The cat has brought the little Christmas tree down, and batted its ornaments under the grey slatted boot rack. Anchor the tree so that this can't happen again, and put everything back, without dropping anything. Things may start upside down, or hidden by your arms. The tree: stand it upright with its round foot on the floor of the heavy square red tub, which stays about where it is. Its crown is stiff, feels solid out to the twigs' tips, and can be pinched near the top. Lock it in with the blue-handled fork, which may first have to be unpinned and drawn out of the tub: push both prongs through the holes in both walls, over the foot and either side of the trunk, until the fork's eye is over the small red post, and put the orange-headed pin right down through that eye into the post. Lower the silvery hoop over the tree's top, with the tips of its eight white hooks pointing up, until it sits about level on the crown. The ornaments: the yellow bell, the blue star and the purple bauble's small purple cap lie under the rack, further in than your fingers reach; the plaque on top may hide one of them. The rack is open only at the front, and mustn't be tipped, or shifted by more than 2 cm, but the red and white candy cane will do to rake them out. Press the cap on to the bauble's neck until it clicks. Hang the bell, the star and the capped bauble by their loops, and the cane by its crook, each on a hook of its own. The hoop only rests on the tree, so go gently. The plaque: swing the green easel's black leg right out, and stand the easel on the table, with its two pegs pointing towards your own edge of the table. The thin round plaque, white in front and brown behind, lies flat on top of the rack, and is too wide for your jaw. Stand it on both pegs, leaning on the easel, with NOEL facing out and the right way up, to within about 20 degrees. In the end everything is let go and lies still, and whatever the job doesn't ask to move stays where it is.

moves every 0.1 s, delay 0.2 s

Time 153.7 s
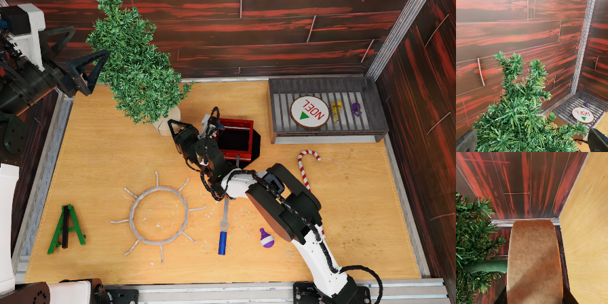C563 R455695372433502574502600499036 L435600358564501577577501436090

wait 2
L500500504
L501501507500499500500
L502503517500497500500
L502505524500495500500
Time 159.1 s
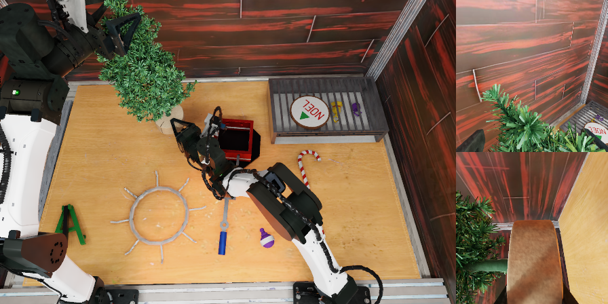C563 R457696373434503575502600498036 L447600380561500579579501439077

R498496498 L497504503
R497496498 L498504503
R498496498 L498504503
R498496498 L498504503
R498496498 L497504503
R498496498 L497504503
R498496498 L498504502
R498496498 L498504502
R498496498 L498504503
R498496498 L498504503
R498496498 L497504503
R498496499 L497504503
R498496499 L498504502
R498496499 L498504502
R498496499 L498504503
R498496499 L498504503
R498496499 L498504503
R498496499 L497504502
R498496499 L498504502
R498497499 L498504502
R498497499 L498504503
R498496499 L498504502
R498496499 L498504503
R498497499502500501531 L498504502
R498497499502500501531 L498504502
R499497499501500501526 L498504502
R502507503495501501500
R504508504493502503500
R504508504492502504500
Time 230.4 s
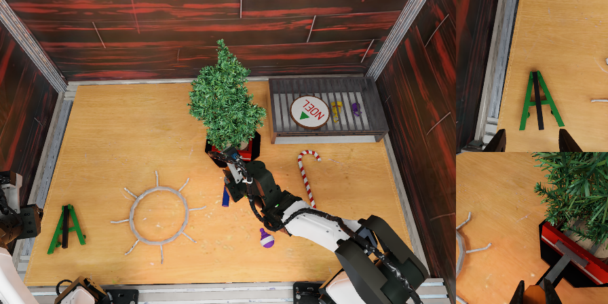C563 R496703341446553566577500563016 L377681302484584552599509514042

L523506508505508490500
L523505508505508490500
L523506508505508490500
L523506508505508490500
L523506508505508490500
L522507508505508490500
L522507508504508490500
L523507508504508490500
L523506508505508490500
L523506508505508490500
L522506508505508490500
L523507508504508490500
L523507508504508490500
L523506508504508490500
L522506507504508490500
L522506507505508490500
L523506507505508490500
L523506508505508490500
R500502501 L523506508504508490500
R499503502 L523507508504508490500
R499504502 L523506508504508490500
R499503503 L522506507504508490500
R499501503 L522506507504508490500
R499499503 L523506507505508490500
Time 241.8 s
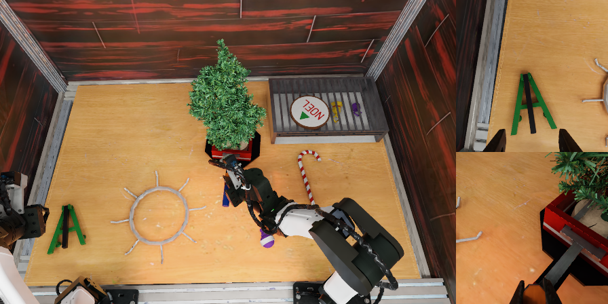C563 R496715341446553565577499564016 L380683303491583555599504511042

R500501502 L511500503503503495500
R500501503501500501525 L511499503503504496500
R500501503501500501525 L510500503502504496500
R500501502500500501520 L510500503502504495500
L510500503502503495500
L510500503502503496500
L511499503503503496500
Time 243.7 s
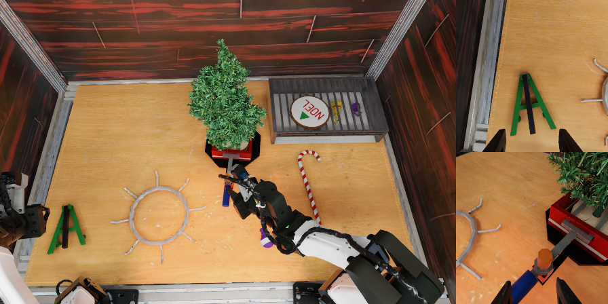C563 R497708325440550563572499569039 L380683303491583555599504510042

R462507459503496504492 L509500502502503495500
R464503465504497505500 L509500502502503496500
R469501471504499506500 L510499503503503496500
R472499475503500506500 L510500503502503496500
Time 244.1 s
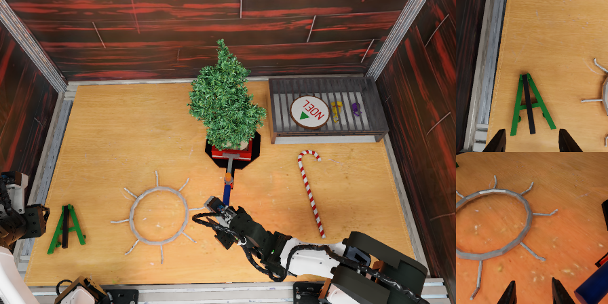C563 R484713309433550554562499578031 L380683303491583555599504510042

R476495481503501506500 L510501503502503495500
R478492486503501506500 L510500503502503495500
R481490492503502506500 L509500502502503495500
R483490494502502506500 L509500503502503496500
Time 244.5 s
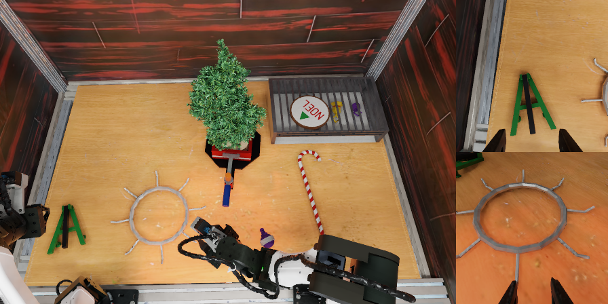C563 R475716298428548551557498582030 L380683303491583555599504510042

R488491497501502505500 L510500503502503496500
R490492499501502504500 L510500503502503496500
R493492501501503503500 L509500502502503496500
R493493501501503503500 L509500502502503496500
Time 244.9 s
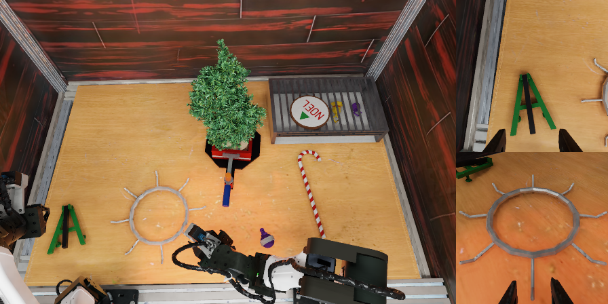C563 R472716295427546550556498583030 L380683303491583555599504510042

R494493501501502503500 L509500502502503496500
R495494502500502503500 L509500503502503495500
R495494502500502502500 L509500503502503495500
R496495502500502502500 L510500503502503496500
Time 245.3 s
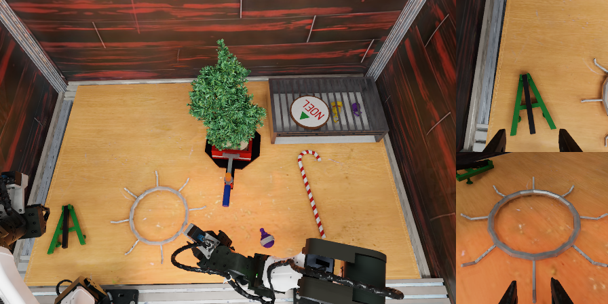C563 R472715295427545551556498583030 L380683303491583555599504510042

R496495502 L510499503503503496500
R496495502 L510500503502503496500
R496495502 L509500503502503495500
R496495502 L509500503502503495500
R496495502 L509500502502503496500
R496495502 L510499503503503496500
R498497501 L510499503502503496500
L510500503502503495500
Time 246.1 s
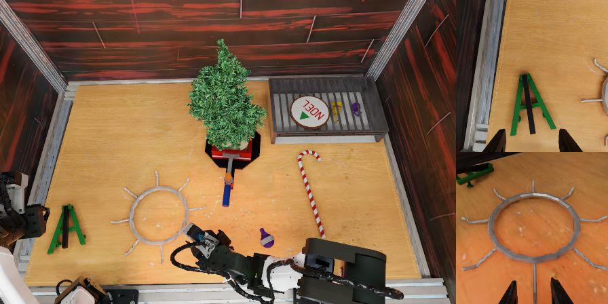C563 R471714296426544552557499582030 L380683303491583555599504510042

L509500503502503495500
L509500502502503496500
R500501498 L510500503502503496500
L510499503502503496500
L509500502502503496500
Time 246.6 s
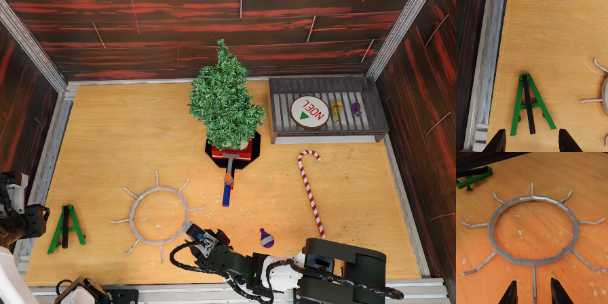C563 R471714296426543552558500582030 L380683303491583555599504510042

L509500502502503496500
L509500502502503496500
L509500503502503495500
L509500503502503495500
L509500502502503496500
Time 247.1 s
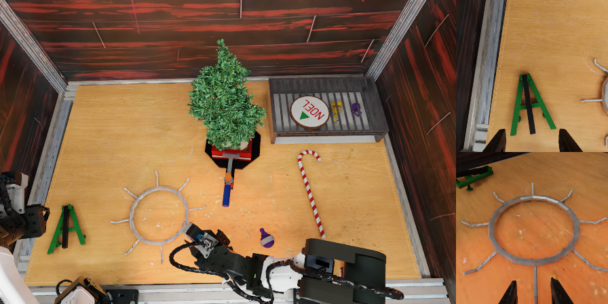C563 R471714296427543552558499582030 L380683303491583555599504510042

L508500502502503497500
L508500502502502497500
L507501502501502497500
R499502501 L507501502501502497500
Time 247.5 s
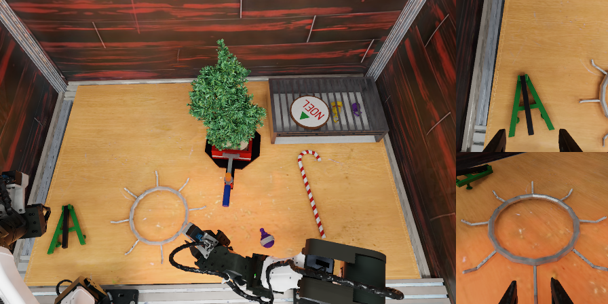C563 R471714296427544552558499582030 L381683303492583555600503509042

R498505502 L507501501501502497500
R495511504 L507501501501502497500
R493515506 L506501501501502497500
R491516508 L506501501501502497500
R490514508501500503500 L507501501501502497500
R489511508501500504500 L507500502501502497500
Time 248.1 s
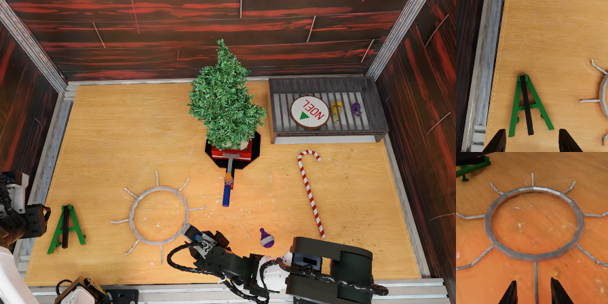C563 R470719296428546552558498582030 L381683303492583555600503509042

R489509508501500505500 L507501502501502497500
R490507508501499505500 L506501501501502497500
R492506507501499504500 L506500501501502497500
R493504506501499504500 L507501501501502497500
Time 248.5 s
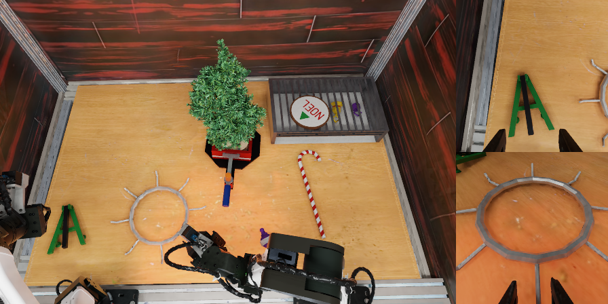C563 R467725297429546553559498581030 L381683303492583555600503509042

R494503505501499503500 L507500502501502497500
R495503504501499503500 L507500501501502497500
R497503503 L506501501501502497500
R498502503 L507500501501502497500
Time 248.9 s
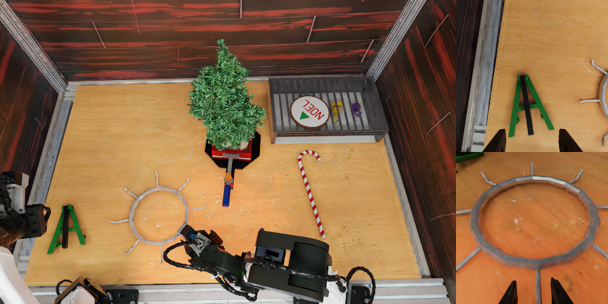C563 R465728299428545553559499581030 L381683303492583555600503509042

R499501502 L507500501501502497500
R499499502 L507500501501502497500
R499499502 L506501501501502497500
L506501501501502497500
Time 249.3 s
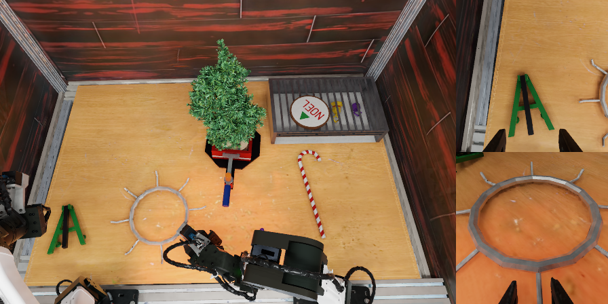C563 R465729299428544553559499581030 L381683303492583555600503509042

L506500501501502497500
L506500501501502497500
R501501502 L505500501501502497500
R501501501 L505500501
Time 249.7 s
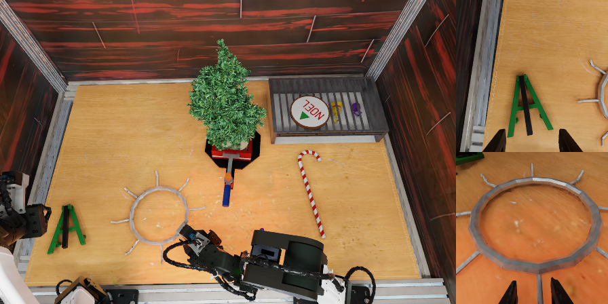C563 R464728299427544553559500581030 L381683303493583556600502509042

L505500502
L505499502
R501502499 L504500501
R501502499 L504500501
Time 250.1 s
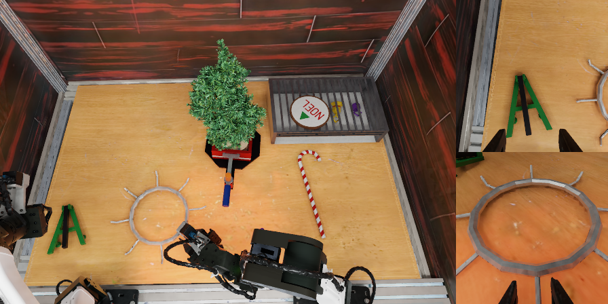C563 R464728300427543553559500581030 L381683303494583556600502509042

R502502500 L504500501
R502502500 L505500501
R502502500 L505500501
R502502500 L505500501
R502502500 L504500501
R502502500 L504500501
R502502500 L504500501
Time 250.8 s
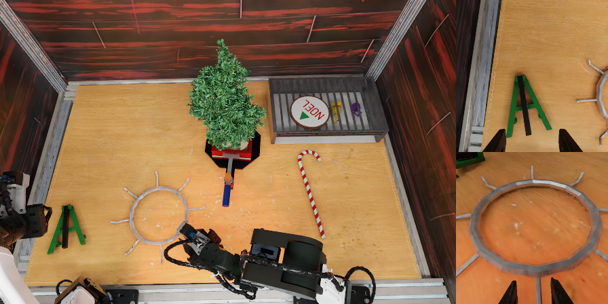C563 R464728300427543553559501581030 L382683304494583556600501508042

R502502499 L503500501
R502502500 L503500501
R502502499 L503500501
R502502499 L503500501
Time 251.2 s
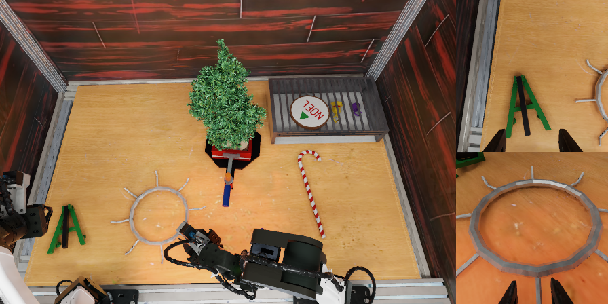C563 R464728300427543553559500581030 L382683304495583556600501508042

R502502500 L503500501
R502502499 L503500501
R502502499 L502500501
R502502499500499499470
R502502499500500499470
R502502499500500499489 L502500500
R502502499 L502500500
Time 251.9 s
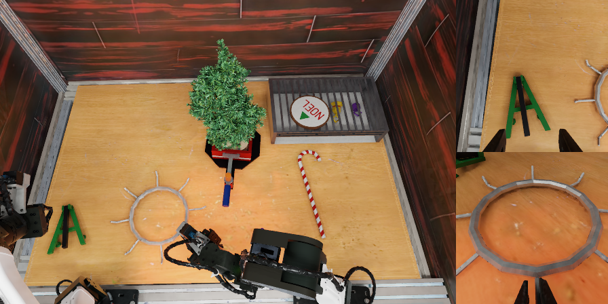C563 R464728300426543553558500581007 L382683304495582556600501508042

R502502499
R502502499
R502502499
R502502500
R502502500
R502502500
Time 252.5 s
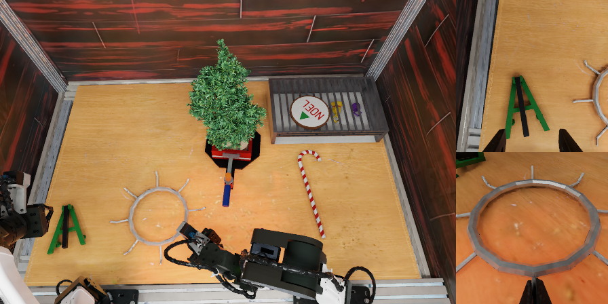C563 R464728300426543553558500581004 L382683304496582557600500507042

R502502499
R502502499
R502495499
R502487500
R502469500
R502452499
R501436500
R499428501502501503496
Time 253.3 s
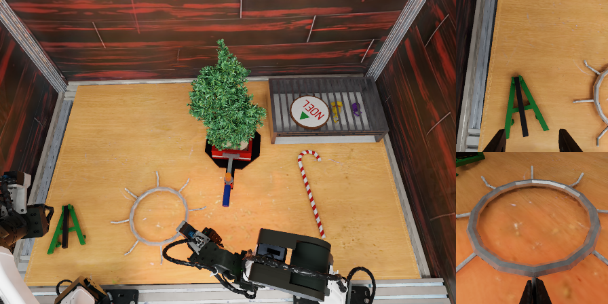C563 R465725300428545552558499581004 L382683304496582557600500507042

R500425503502503504496
R501423504503505504496
R506419506504508505496
R509415507505511506496
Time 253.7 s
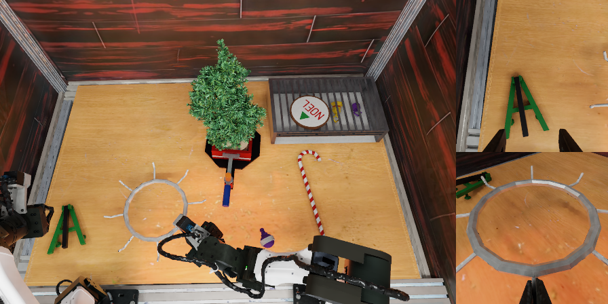C563 R466707300428545553559499581004 L382683304496582557600500507042

R511413507505513506496
R513411508505514507496
R515411508505515508496
R518410508505515508496
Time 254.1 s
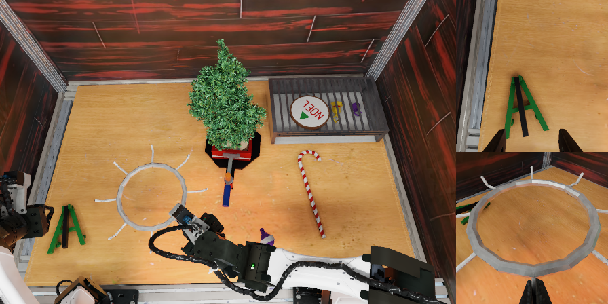C563 R468682301432541561565496576004 L382683304496582557600500507042

R520409508505515509496
R521408508505515509496
R523407507505516510496
R524407507505516510496
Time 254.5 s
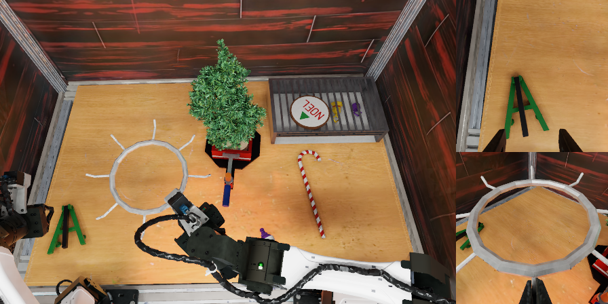C563 R470662302437536568572495569004 L382683304496582557600500507042

R526410508505515510496
R527415511505515508496
R530429520504514506496
R533439527503512505496
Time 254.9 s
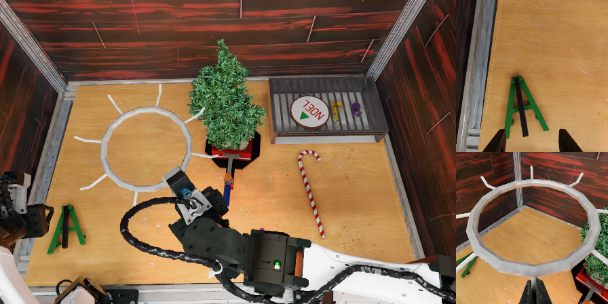C563 R474635304442528577579497561004 L382683304496582557600500507042

R540451540502509503496
R544455548502506503496
R542458550502501503496
R536458547502497503496
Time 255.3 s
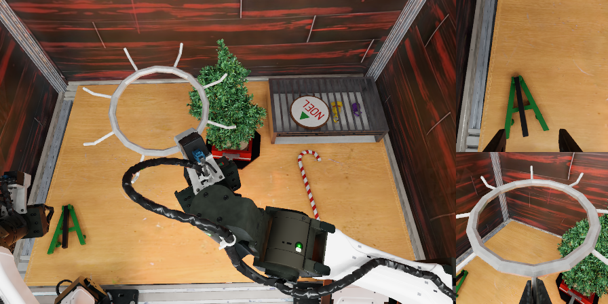C563 R485618317453526585587498549004 L382683304496582557600500507042

R530459543503494503496
R527460541503492504496
R522467536504492504496
R519471532505492504496
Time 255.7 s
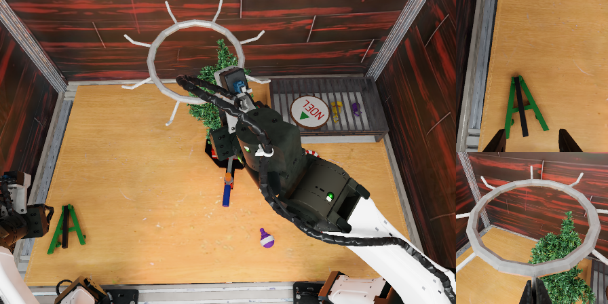C563 R497611335457528586589498545004 L382683304496582557600500507042

R513476524505492504496
R510477520506492505496
R507476514507493505496
R506473511508494506496
